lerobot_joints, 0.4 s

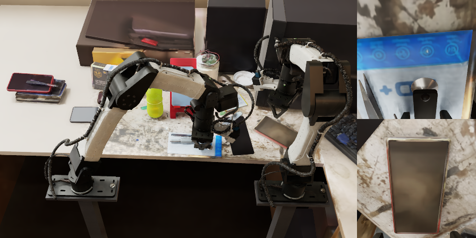R joints 3 84 63 -68 0 -51, 246 -297 113, 1 0 -100, 80 -60 1, 55. L joints -64 123 89 -56 0 32, 174 -47 21, 0 0 -100, -99 11 0, 25. Camera -661 4 1019, 69 2 -73, 3 -100 0
{"right_j1.pos": 2.8, "right_j2.pos": 84.2, "right_j3.pos": 62.8, "right_j4.pos": -67.9, "right_j5.pos": -0.3, "right_j6.pos": -50.6, "right_grip.pos": 58, "left_j1.pos": -64.0, "left_j2.pos": 122.6, "left_j3.pos": 88.5, "left_j4.pos": -56.3, "left_j5.pos": 0.0, "left_j6.pos": 32.3, "left_grip.pos": 26}

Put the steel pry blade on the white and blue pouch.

{"right_j1.pos": 14.5, "right_j2.pos": 87.6, "right_j3.pos": 62.5, "right_j4.pos": -64.2, "right_j5.pos": -0.3, "right_j6.pos": -48.6, "right_grip.pos": 40, "left_j1.pos": -63.5, "left_j2.pos": 119.8, "left_j3.pos": 90.4, "left_j4.pos": -61.0, "left_j5.pos": 0.0, "left_j6.pos": 32.3, "left_grip.pos": 23}
